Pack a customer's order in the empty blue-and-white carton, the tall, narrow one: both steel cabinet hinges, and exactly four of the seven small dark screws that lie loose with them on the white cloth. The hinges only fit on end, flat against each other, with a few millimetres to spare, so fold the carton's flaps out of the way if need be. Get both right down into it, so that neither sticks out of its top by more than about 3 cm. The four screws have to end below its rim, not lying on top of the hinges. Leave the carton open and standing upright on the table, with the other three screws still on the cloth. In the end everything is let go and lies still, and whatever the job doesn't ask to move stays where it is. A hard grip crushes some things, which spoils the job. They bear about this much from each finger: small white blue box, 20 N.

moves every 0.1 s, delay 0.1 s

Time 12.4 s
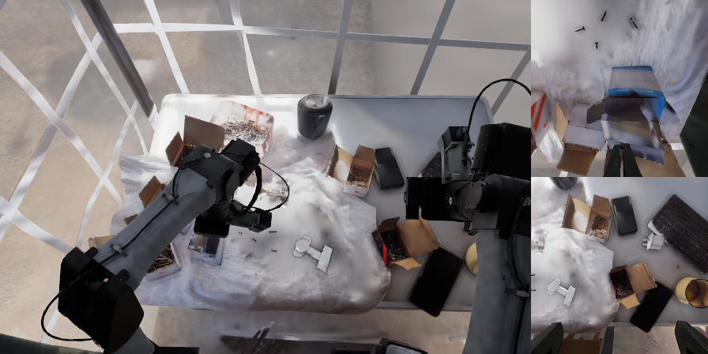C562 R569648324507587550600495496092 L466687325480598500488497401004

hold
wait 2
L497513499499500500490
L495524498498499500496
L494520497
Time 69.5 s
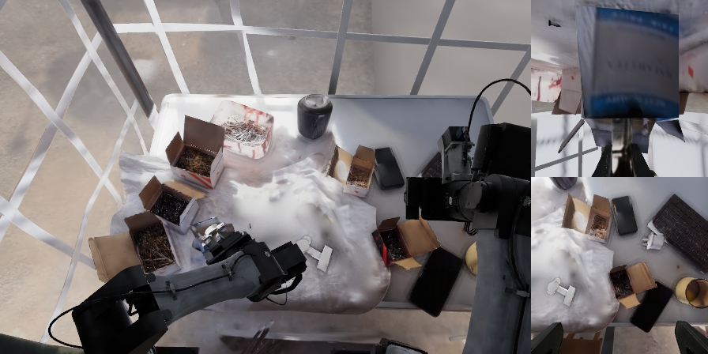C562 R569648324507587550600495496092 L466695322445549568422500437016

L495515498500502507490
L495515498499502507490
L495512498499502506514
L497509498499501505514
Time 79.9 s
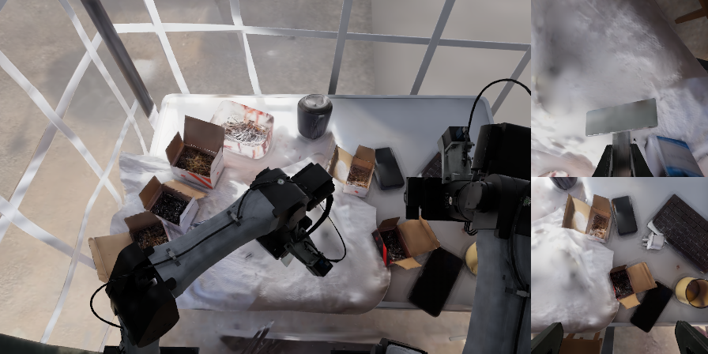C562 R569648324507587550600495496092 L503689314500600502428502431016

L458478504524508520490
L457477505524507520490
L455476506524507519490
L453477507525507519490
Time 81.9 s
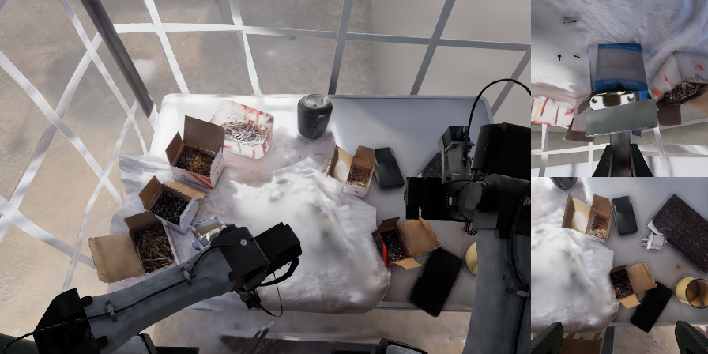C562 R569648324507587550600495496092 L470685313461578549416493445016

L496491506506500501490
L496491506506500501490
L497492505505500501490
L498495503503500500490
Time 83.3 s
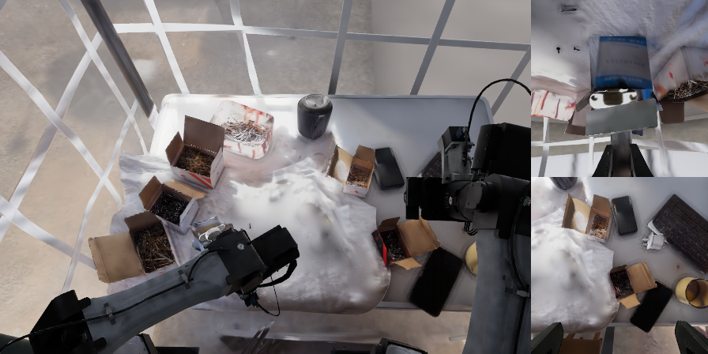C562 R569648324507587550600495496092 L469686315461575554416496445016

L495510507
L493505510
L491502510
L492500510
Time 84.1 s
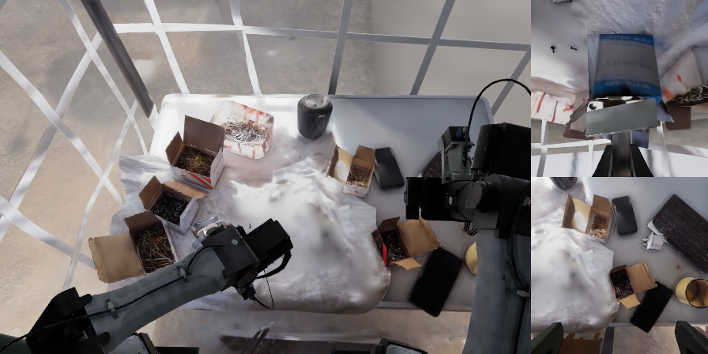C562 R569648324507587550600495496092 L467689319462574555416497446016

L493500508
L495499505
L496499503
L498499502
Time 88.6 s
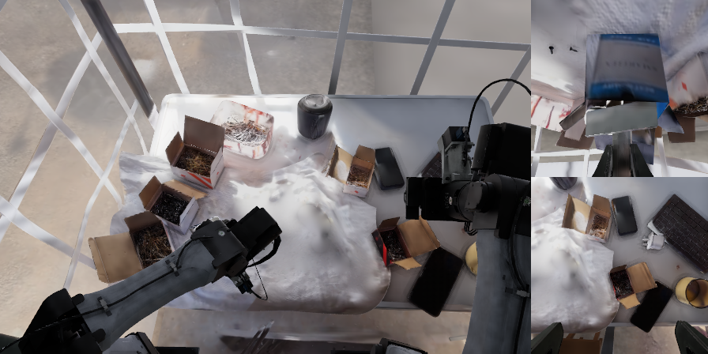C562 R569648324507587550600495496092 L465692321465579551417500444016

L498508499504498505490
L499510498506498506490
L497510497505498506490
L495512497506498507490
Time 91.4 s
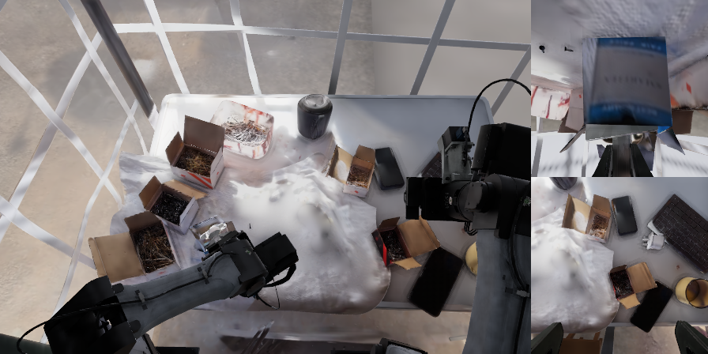C562 R569648324507587550600495496092 L467696320455564562419500442015

L497497499497499501490
L496500497497499500490
L495501498
L496501499
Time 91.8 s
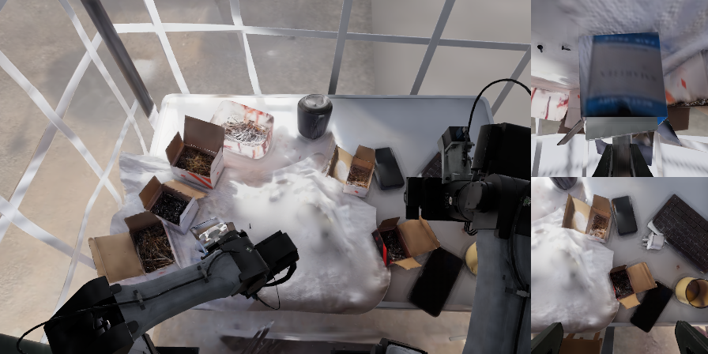C562 R569648324507587550600495496092 L467695320455566560419497441015

L497500500
L497500500
L497500500
L497500500
L497500500
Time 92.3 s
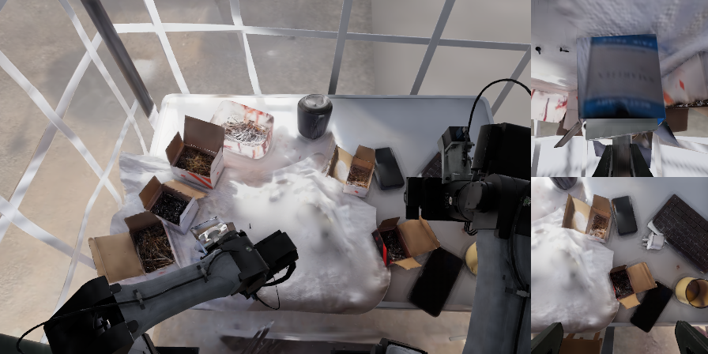C562 R569648324507587550600495496092 L466695320454566559419497441015

L498500499
hold
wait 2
L497501499497500499490
L494501499494499497490
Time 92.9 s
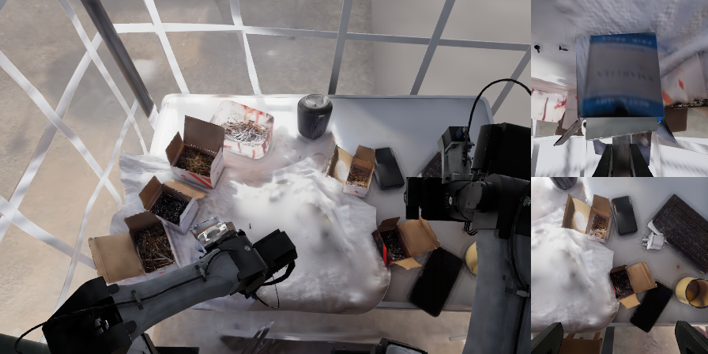C562 R569648324507587550600495496092 L466695320454567559420497441015

L495504498494499497490
L497506498496500498490
L499509497498501500490
L498510497500500501490
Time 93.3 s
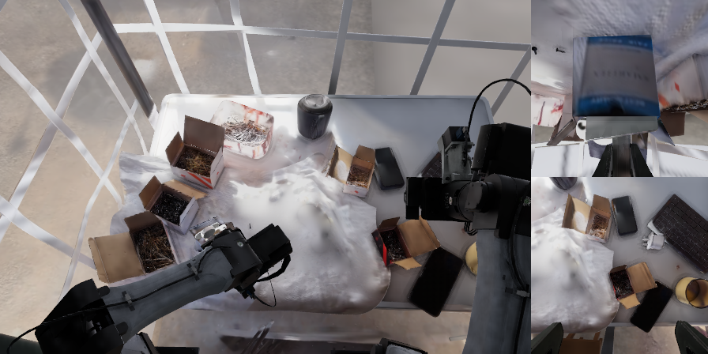C562 R569648324507587550600495496092 L465695319456571555420497440015

L499512498501500502490
L500512498
L500514498502500503490
L499515498502500504490
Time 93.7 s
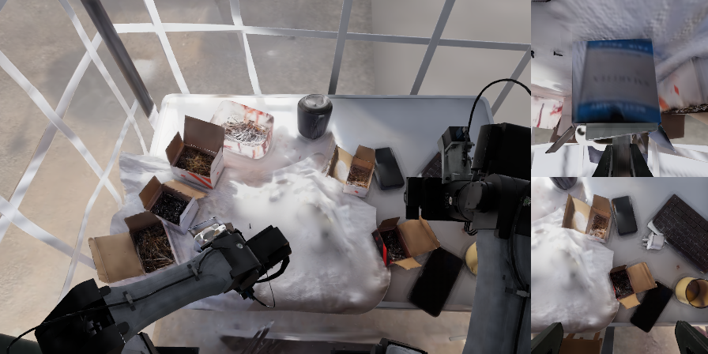C562 R569648324507587550600495496092 L464696319456570556420497440015

L499514498501500504490
L499512498501499503490
L500500500500500500490
hold
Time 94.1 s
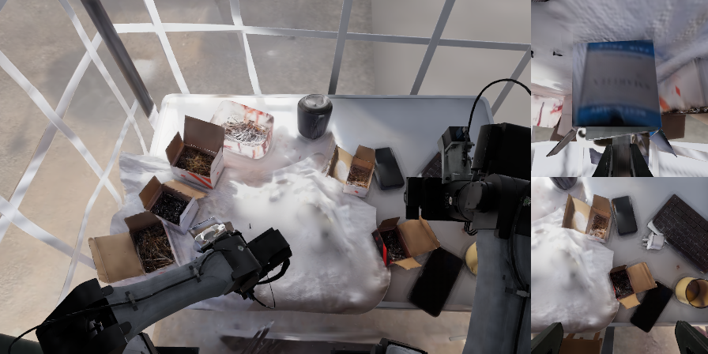C562 R569648324507587550600495496092 L464697319456569557420498440015

hold
L503500500
L504501499503500502490
L504501498506500505490
L504502499509499507490
L503503500511499509490
L502503501512499509490
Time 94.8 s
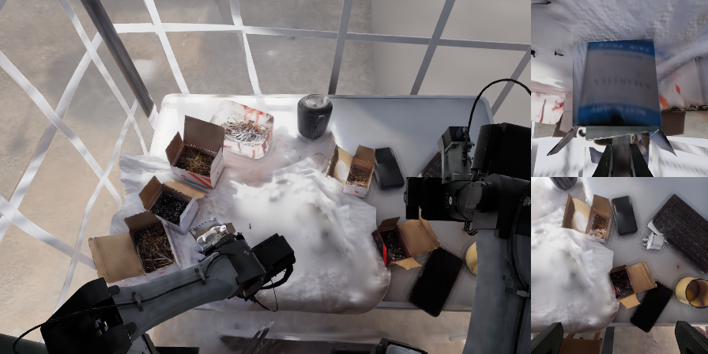C562 R569648324507587550600495496092 L465696318454565560420498440015

L501503500513499509490
L500503500513499509490
L499504500513499509490
L499504501514499509490
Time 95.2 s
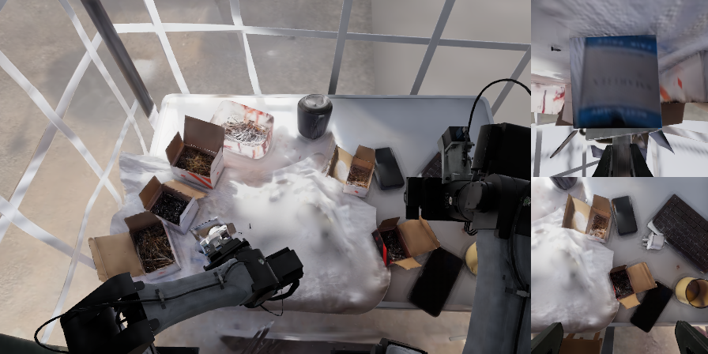C562 R569648324507587550600495496092 L466697318449555566420498440015

L498505501514499509490
L498505501511499506490
L499504501507499504490
L498504501504499502490
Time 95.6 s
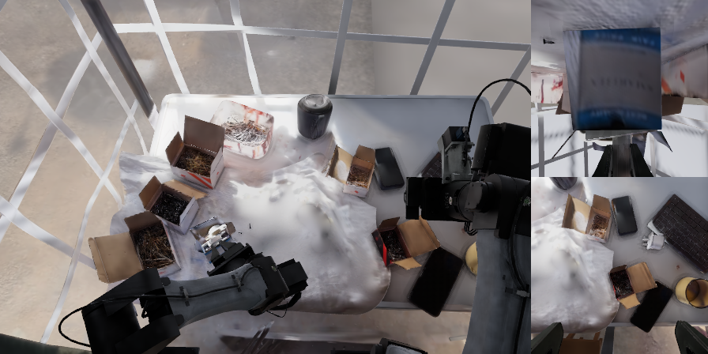C562 R569648324507587550600495496092 L466697318445544571421498439016

L499504500503500502490
L499504500502500503490
L499504500502500503490
L499504500501500503490
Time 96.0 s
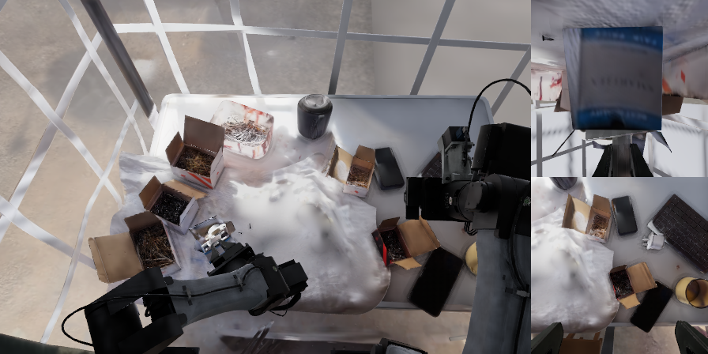C562 R569648324507587550600495496092 L466697318444542571421500439016

L499504500
L499504499
L499504499
L499504498
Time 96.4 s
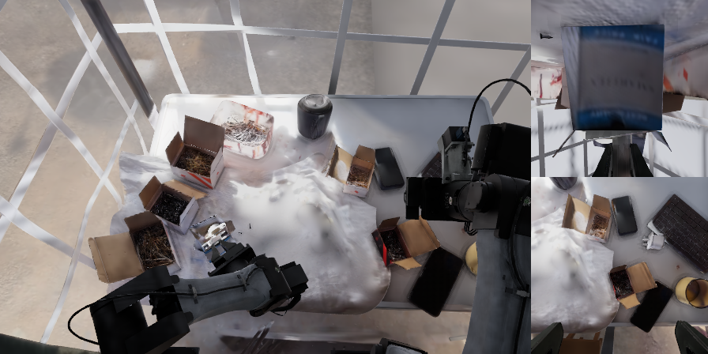C562 R569648324507587550600495496092 L466697319444540573421499439016

L499504498
L499504498
L498504499493500496490
L498504500487501493490
L498504499482501490490
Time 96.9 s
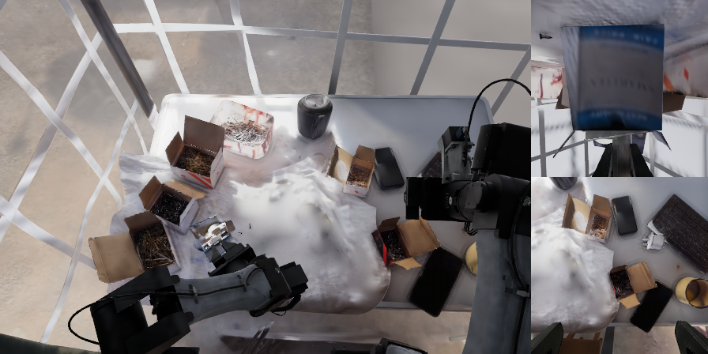C562 R569648324507587550600495496092 L466697319445540573420499440016

L498506499478501488490
L498508498482501490490
L499510497485502493490
L500508496490502496490
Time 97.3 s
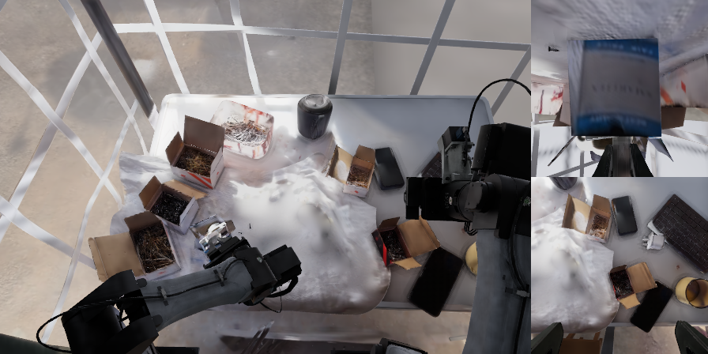C562 R569648324507587550600495496092 L465698320449556565420499439016

L500500500500500500490
L500500500500500500490
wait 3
L500500500499500499525
L500500500499500499525
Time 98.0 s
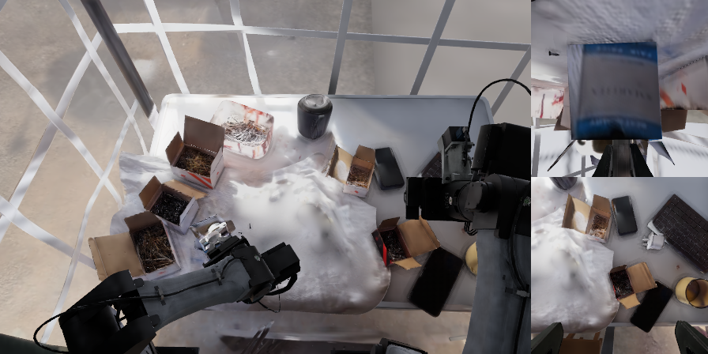C562 R569648324507587550600495496092 L465699320450557565420498440018

L500500500500500500519
hold
hold
L500498501
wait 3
L500498501
hold
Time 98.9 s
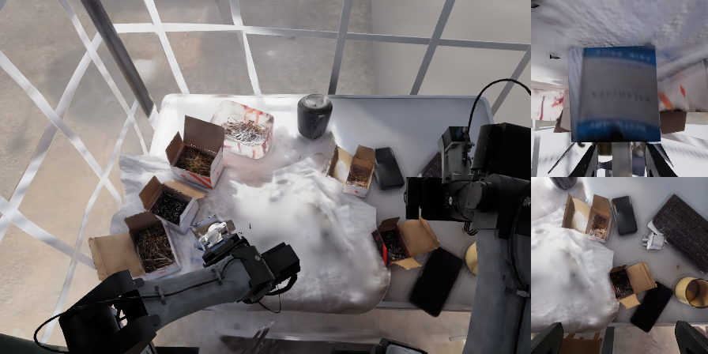C562 R569648324507587550600495496092 L465699319450558564420497440040

hold
hold
hold
hold
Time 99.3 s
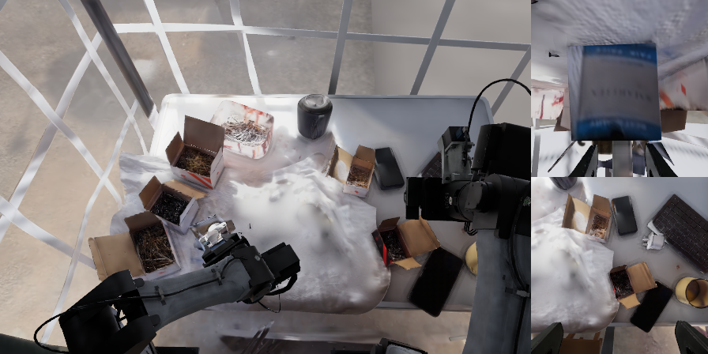C562 R569648324507587550600495496092 L465699320450558565420498440040

L503494497493499497506
L505489493487499495506
L510486493482499490505
L511486495480499486500
L510486495478499484500
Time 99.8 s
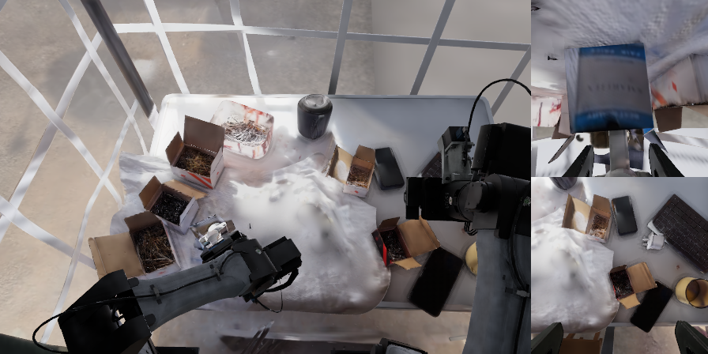C562 R569648324507587550600495496092 L465697318449563558421492440046

L509487494477501483500
L509489494477501483500
L509489494476502483500
L510490495477502482500
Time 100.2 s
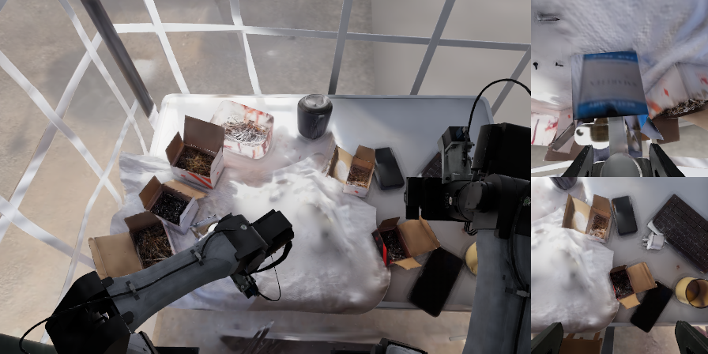C562 R569648324507587550600495496092 L466694318457581539422488439047

L510491496477502482500
L508493497477502482500
L508494499478502483500
L508498500482502486500
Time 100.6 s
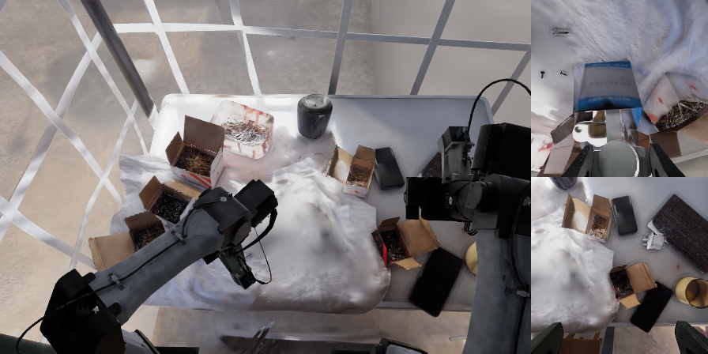C562 R569648324507587550600495496092 L465691318467592520422486439047

L508500501488503489500
L508499500492503491500
L507497500495503493500
L507496500497502494500
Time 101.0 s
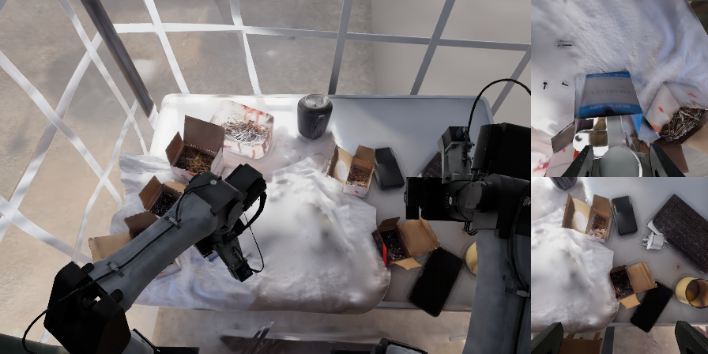C562 R569648324507587550600495496092 L465692319474596509421484441047

L507496500498501495500
L506496500498501496500
L506496501498501496500
L504497500499500497500
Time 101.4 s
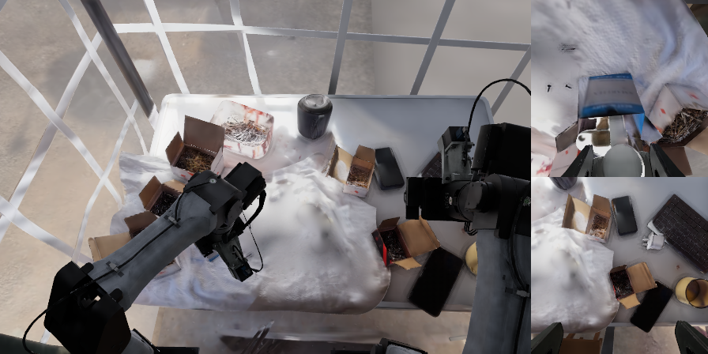C562 R569648324507587550600495496092 L466692319476597509420485442047

L502499500
hold
hold
hold
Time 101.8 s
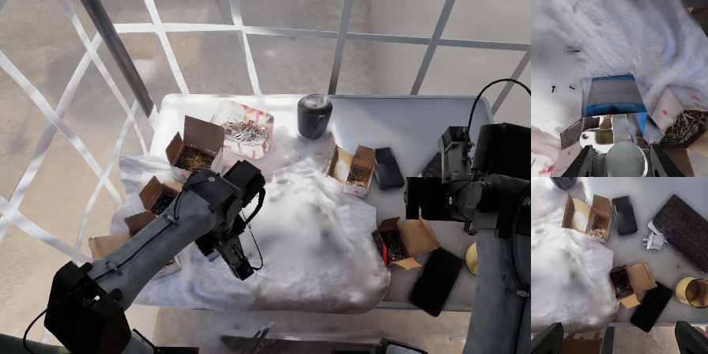C562 R569648324507587550600495496092 L466691319478597508419486442047

hold
L499498499500500500492
L497496499500500500492
L498496499500500500460
L499497500501500499460
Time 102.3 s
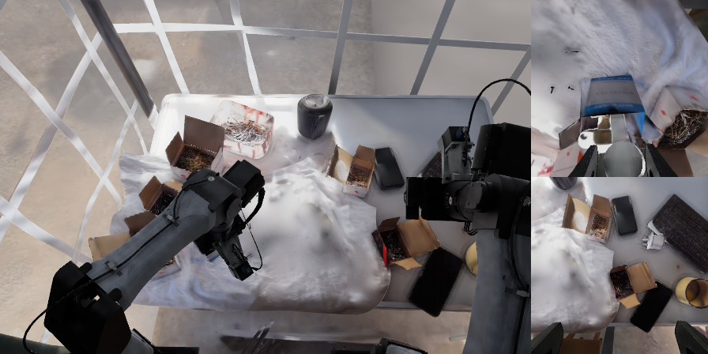C562 R569648324507587550600495496092 L466691318478597507419486443036

L499497500501500499469
L499497500501500499469
L500497500501501499469
L500497500
L500497500
L500497500
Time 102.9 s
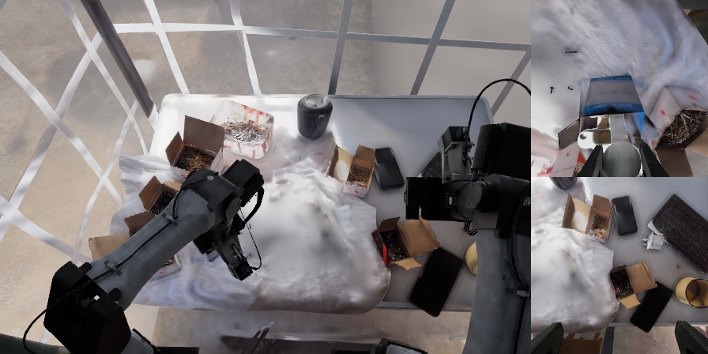C562 R569648324507587550600495496092 L466691318478597506419485443032

L500497500
L500497500
L500498500
hold
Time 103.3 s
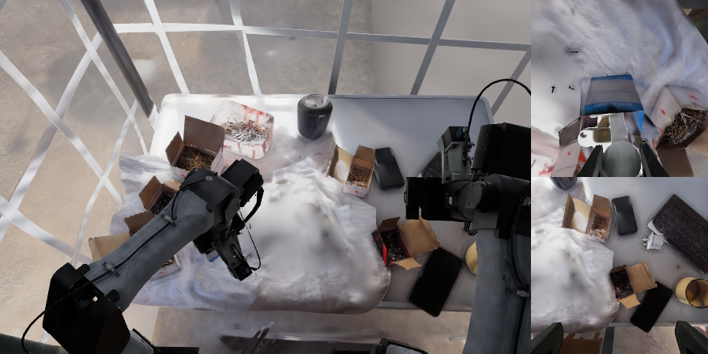C562 R569648324507587550600495496092 L466690318479597507419486443032

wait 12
L499504500
L500506500
L499509498
L499511499
L500511498
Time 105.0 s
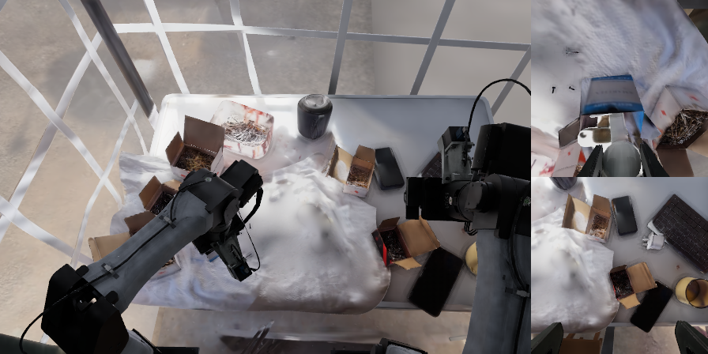C562 R569648324507587550600495496092 L466691318479598507419487443032

L499512498
L499512499
L499513499
L499515499
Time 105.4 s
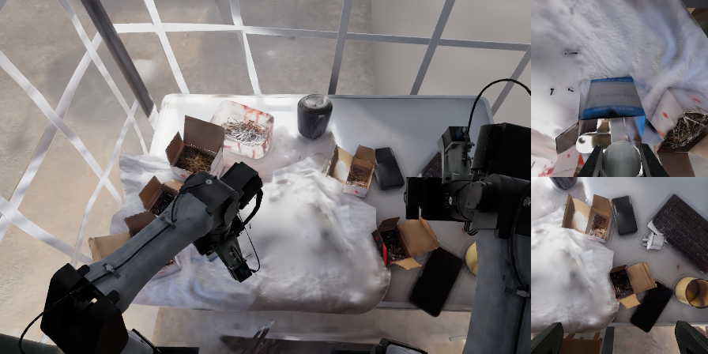C562 R569648324507587550600495496092 L466692318479598508419487443032

L499517499497499501490
L499518499497499501490
L499520499497499501490
L500500500500500500490
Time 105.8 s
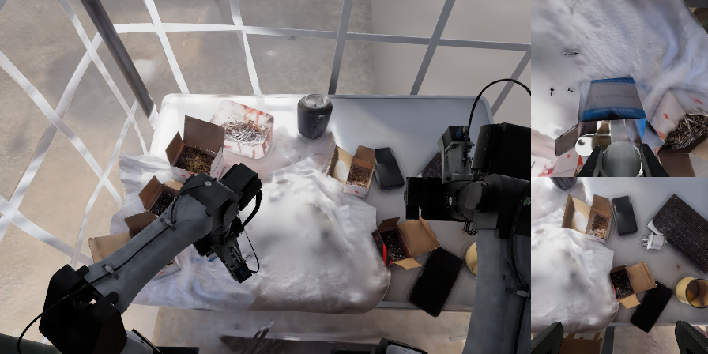C562 R569648324507587550600495496092 L466693318480598509419488443032

L500500500
hold
L501500502
L501500500502500502490
L502499499504499504490
L502499498506499506490
L502499498508499508490
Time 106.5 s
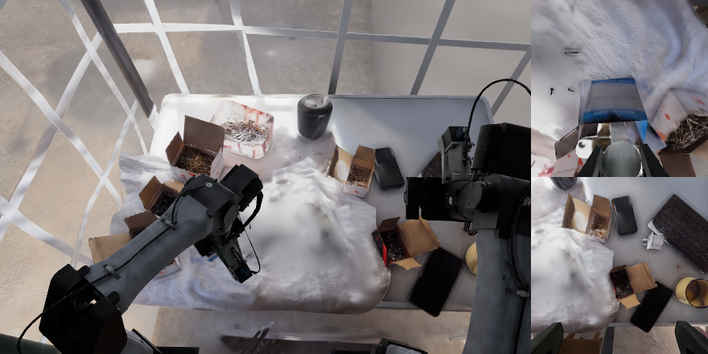C562 R569648324507587550600495496092 L466693318479597510419488443031

L501500497509499509490
L500501497510499509490
L498500499508498507490
L496500500506498505490
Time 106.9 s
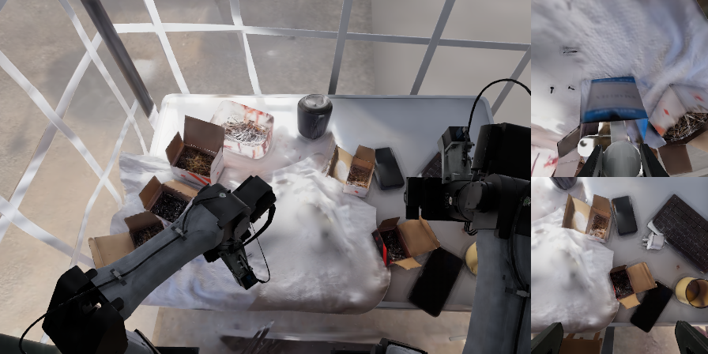C562 R569648324507587550600495496092 L468693317472594517419486442031

L496500502504498503490
L497500501503499502490
L498500500503499502490
L498500500503500502490
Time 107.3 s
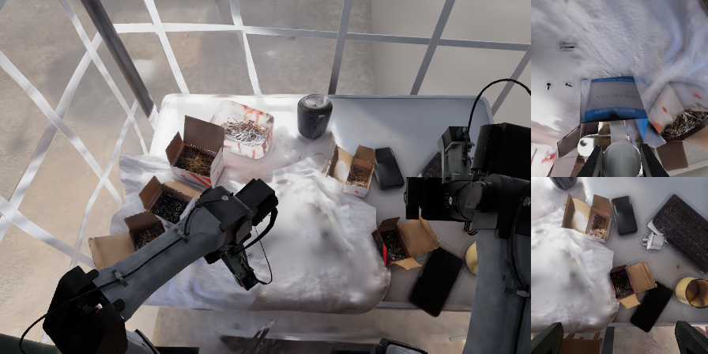C562 R569648324507587550600495496092 L467693317470593519421486441031

hold
hold
hold
hold
